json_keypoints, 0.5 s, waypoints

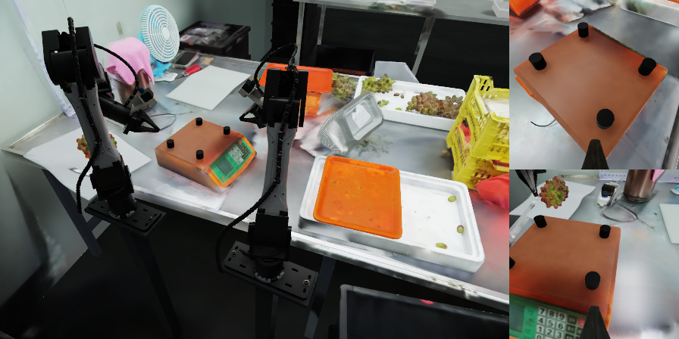R 445 75 159, -14 88 -46, 99 16 1, 0. L 274 306 155, 47 -64 -61, -80 -59 1, 0. Camera -364 -346 731, 68 32 -66, 42 -91 0
{"right": {"points": [461.6, -29.9, 214.8, 435.0, 73.5, 159.2, 454.7, 76.7, 159.4]}, "left": {"points": [218.0, 383.1, 227.7, 265.8, 300.0, 154.9, 281.9, 311.8, 154.7]}}

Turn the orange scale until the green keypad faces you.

{"right": {"points": [519.0, -40.4, 162.4, 493.1, 62.3, 105.0, 512.9, 65.2, 104.8]}, "left": {"points": [164.7, 372.7, 203.4, 202.9, 297.2, 117.8, 219.2, 308.8, 117.2]}}
